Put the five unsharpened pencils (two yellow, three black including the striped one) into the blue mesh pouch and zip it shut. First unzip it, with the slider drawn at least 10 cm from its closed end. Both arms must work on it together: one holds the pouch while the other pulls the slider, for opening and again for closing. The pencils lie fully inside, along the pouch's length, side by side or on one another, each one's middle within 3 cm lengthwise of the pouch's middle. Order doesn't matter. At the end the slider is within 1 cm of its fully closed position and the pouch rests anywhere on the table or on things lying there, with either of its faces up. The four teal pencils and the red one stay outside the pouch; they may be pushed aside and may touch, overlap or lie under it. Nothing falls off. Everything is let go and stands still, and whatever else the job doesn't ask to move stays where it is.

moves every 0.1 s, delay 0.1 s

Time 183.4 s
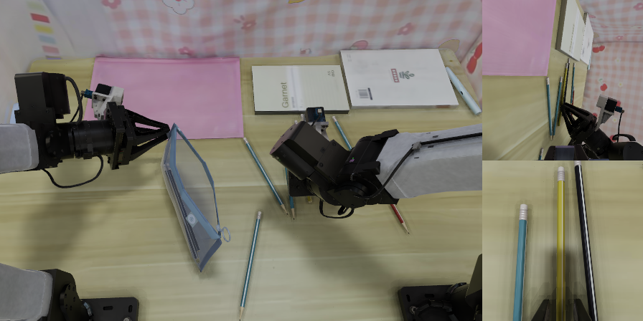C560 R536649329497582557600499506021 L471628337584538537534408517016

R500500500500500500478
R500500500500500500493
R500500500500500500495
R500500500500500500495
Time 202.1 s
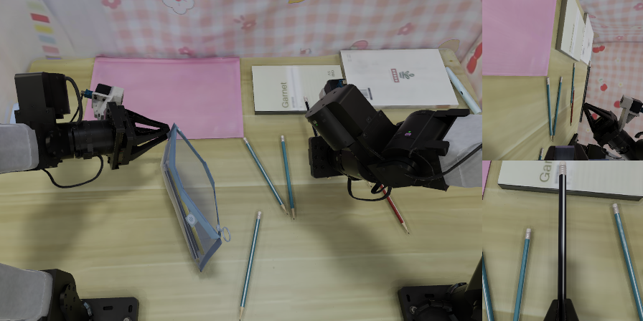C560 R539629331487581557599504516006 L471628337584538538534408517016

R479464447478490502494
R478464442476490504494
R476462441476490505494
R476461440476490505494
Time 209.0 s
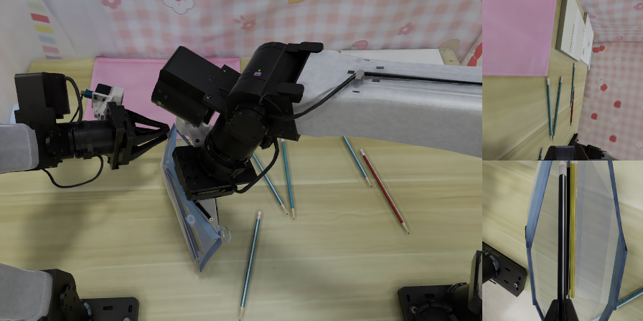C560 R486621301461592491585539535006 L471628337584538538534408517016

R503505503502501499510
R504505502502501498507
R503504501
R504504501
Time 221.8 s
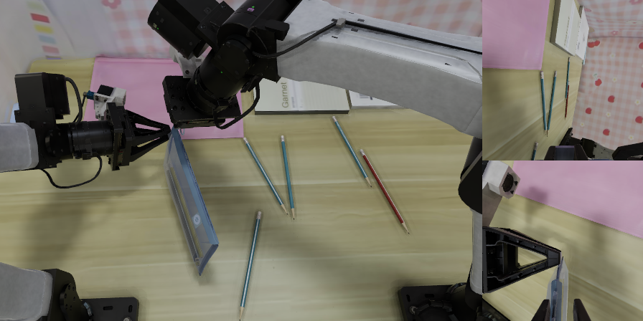C560 R480613331455587517585537537021 L472627336587535534531406517016

R549475493508492494500 L496508508501499511490
R551485493509490492500 L499510510500501517490
R549493491508489491500 L500512511500502520490
R550490492509488492500 L500518508498503523490
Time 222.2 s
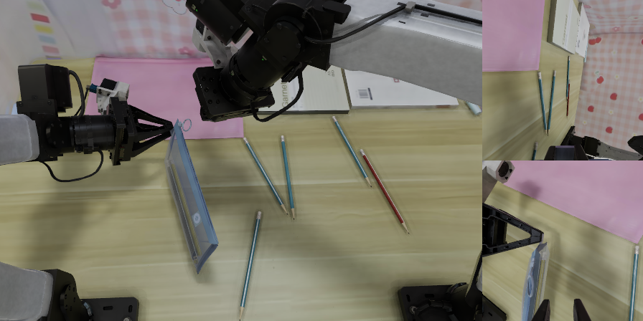C560 R495609330458588520583529547021 L475624338587538531536408512016

R550487492511487493500 L498526505495503525490
R547487492510488493500 L496527504495502525490
R547485493511488494500 L496526504496503526490
R548487493512487493500 L495526504496504527490
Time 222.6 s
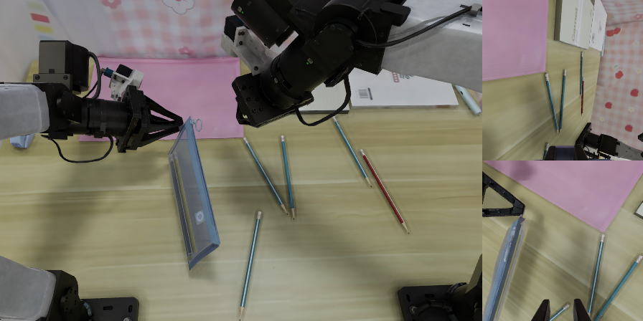C560 R506608330461589523580520557021 L477626339583550525549413511016

R546491492510488493500 L494524504496503526490
R546490492511487493500 L493524504497504527490
R547490492511487492500 L492525503497504528490
R545492492510488492500 L491524504497504527490
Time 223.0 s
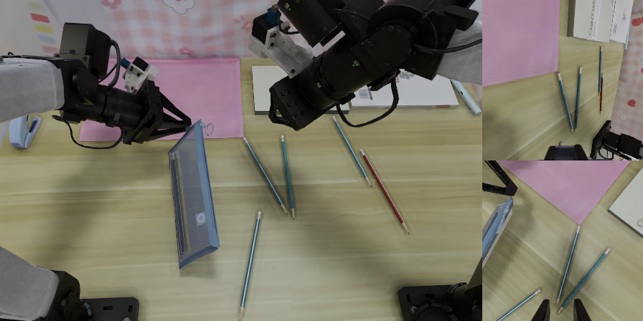C560 R521606330464589528573508568021 L481628341574565516565424507016

R531492492507491495500 L492524504497505529490
R518495492504494496500 L491524504497506532490
R511498491501496497500 L493525505497508534490
R510500491500498498500 L491525505497509535490
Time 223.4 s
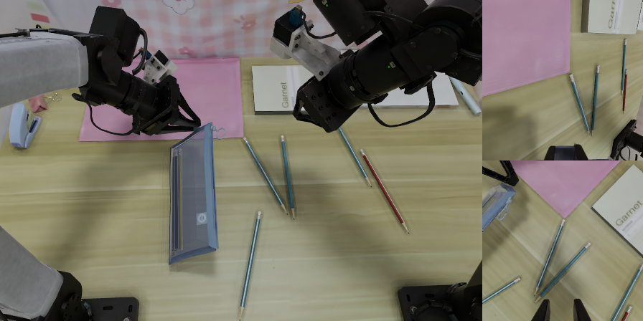C560 R526604330465588532568501573021 L485631343562578509578438501016

R510500490 L488525504496509536490
R510499490 L486525503496509537490
R509497491 L483524502497509538490
R508496492 L481524500497510538490
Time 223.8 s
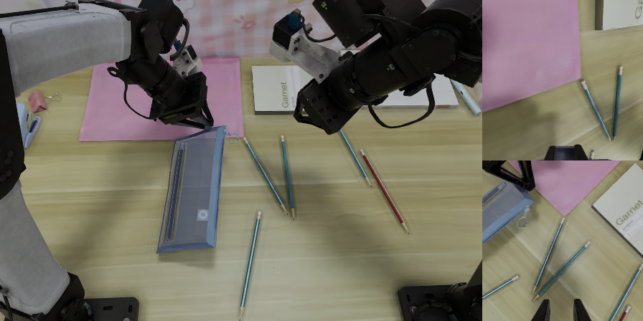C560 R526605330465588531568501574021 L489634345545589501589455493016

R508496492 L477526500498506535490
R508496492 L475527499499503532490
R509496492 L473526499501501528490
R508496492 L474522501502499524490
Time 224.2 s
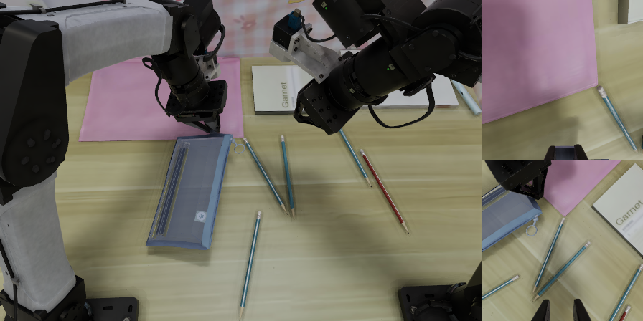C560 R526605330465588531568501574021 L490641345523597496596477485016

R508497492 L475518503503498521490
R508499492 L476516504503498519490
R508499492 L478516504503498519490
R508499492 L479517504503498518490
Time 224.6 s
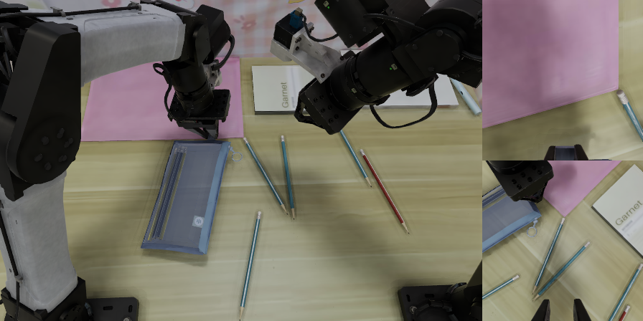C560 R527605330465588531568501574021 L489644345515599497598485485016

R507498493 L480516505503498518490
R507498493 L480512506504498516490
R507498493 L479509506504498514490
R507498493 L480506506504499513490
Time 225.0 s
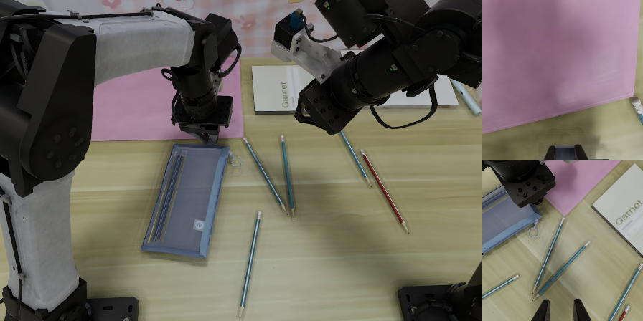C560 R527605329465588531568501574021 L489647344510599497598489485016

R507498493 L480505505503499512490
R507498493 L480505504503499512490
R507498493 L480505504503499512490
R506498494 L480505504503499512490
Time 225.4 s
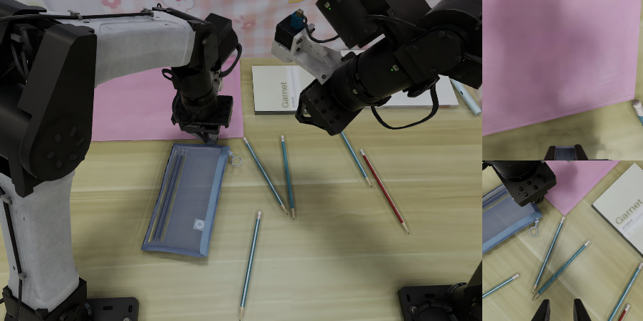C560 R527604329465588531568501574021 L489647345510599497598490485016

R504499496 L480505504503499512490
R502501498 L480505504503499512490
R501502499 L481505504502499511490
L484505502502499510490
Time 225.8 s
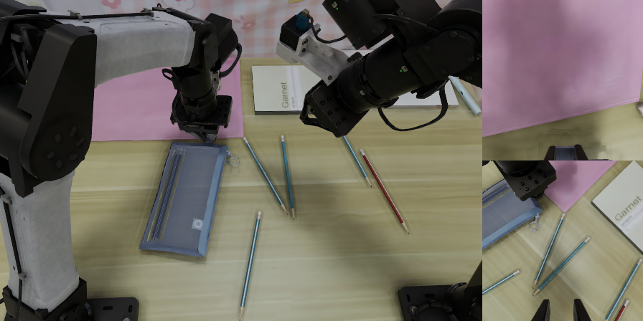C560 R528604328465588531568501574021 L488647345507600498599493485016

L487504501501499508490
L489503501501499507490
L489503500500499506490
L490503500500500506490
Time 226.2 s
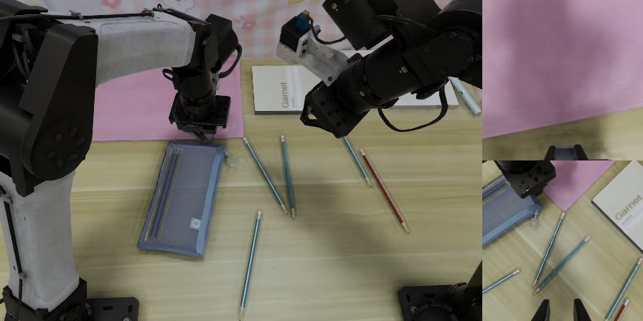C560 R529604328465589531568501574021 L487648346504600499599496486016

L490503500500500506490
L491503500500500506490
L491502501501500506490
L491502501501500506490
L490502501501500506490
L490502501501500505490
L491502501501500505490
L491502501501500505490
L491502501501500505490
L491502501501500505490
L491502501501500505521
L492502501501500505521
L492502500501500505517
L493502500501500505500
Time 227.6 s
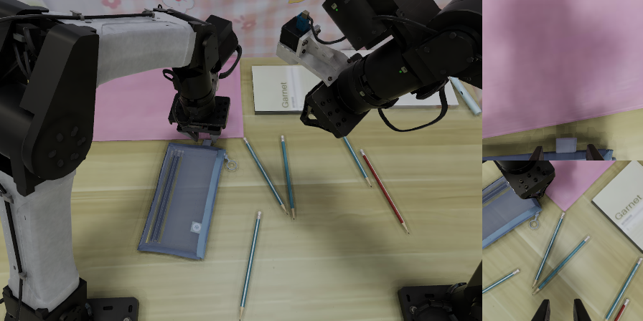C560 R529604328465589531568501574021 L486648346503600499599496486035

L493502500500500504500
L493502500500500504500
L493490501500500504500
L494479503500500504500
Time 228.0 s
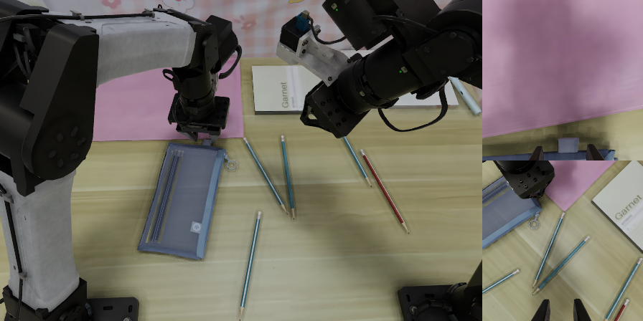C560 R529604328465589531568501574021 L486647345503600498599497486035

L491464500504500503500
L488455496508500502500
L481447487511500502500
L478439483515500501500
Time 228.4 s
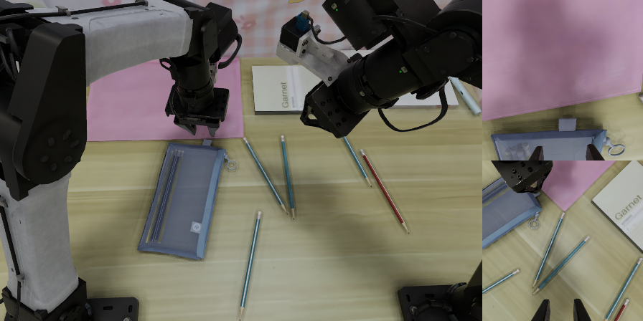C560 R529604328465589531568501574021 L485638345503600502599497486035

L476439481516500501500
L476442481516500502500
L481463487511499503500
L486481494507499504500
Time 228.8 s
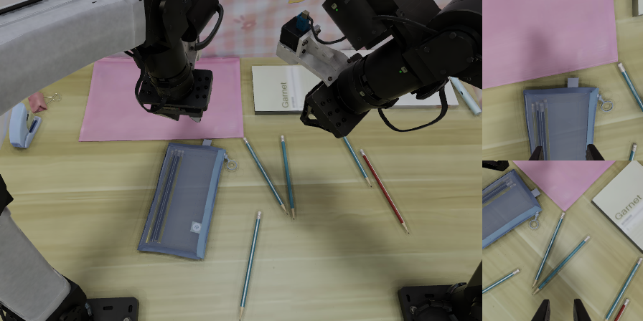C560 R529604328465589531568501574021 L480619339506598517599497486035

L490496497503499504500
L492501499502500504500
L493499500502500503500
L494498500502500503500
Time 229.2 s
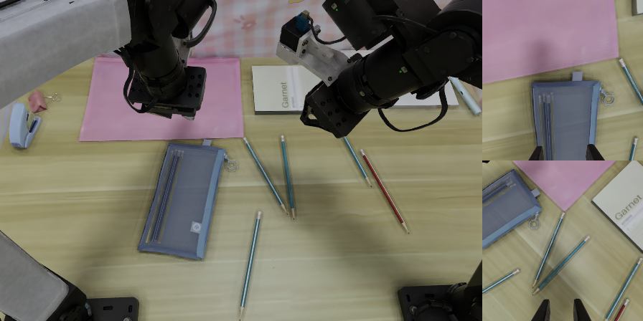C560 R529604328465589531568501574021 L479618338505598517599498486035

L494498501502500503500
L494498501503500503500
L494498501503500503500
L495498501503500503500
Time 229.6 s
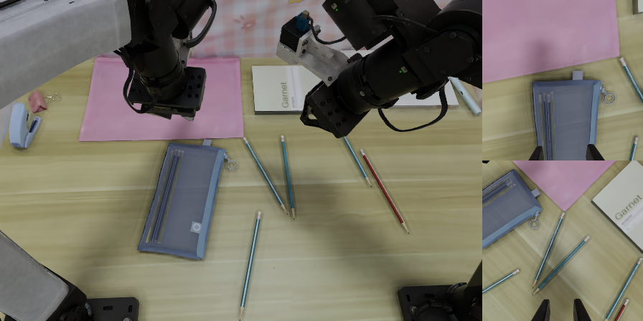C560 R529604328465589531568501574021 L478618338505598517599498486035

L495498502503500503500
L495498501503500503500
L495497502503500503500
L495498501503500503500
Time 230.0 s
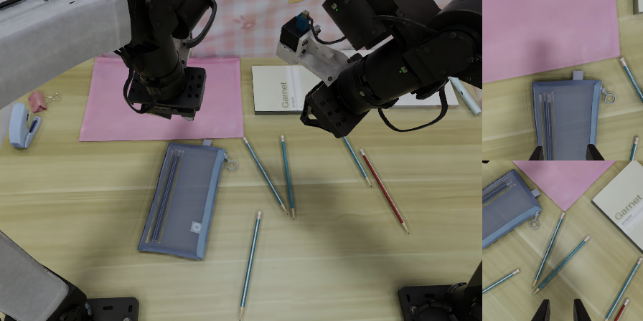C560 R529604328465589531568501574021 L478618338504598517599498486035

L495498501503500503500
L495498502503500503500
L494498502503500503500
L494498502503499503500
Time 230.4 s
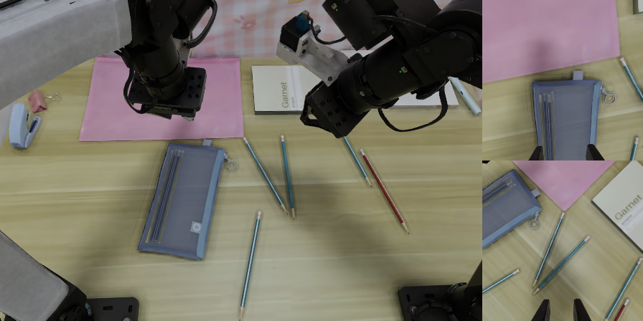C560 R529604328465589531568501574021 L478618338504598517599498486035

L495498502503499502500
L495498501503500502500
L495498501503500502500
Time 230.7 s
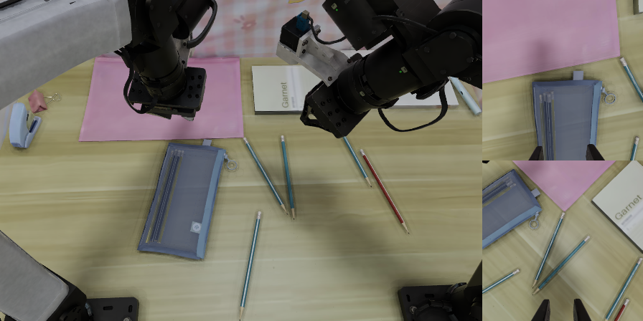C560 R529604328465589531568501574021 L478618338504598517599498486035

L495498502503500502500
L495497502503499502500
L495497502503500502500
L495497502503500502500
L495497502503500502500
L496497502503500502500
L496497502503500502500
L496497502503500502500
L496497502503500502500
L496497502503500502500
L496497502503500502500
L496497502503500502500
L496497502
L496497502
done
